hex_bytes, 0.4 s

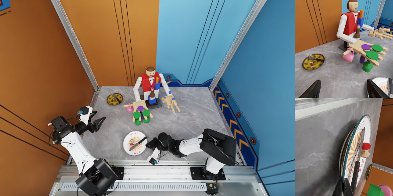R -7 844 285, -80 56 21, -54 -83 15, 5. L -283 601 373, 55 24 80, 82 1 -57, 71. Camera 885, -1 77 64, 100 1 0

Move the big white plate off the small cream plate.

8C27B66F08135C496CFFF8057FF7FF8008008003F8
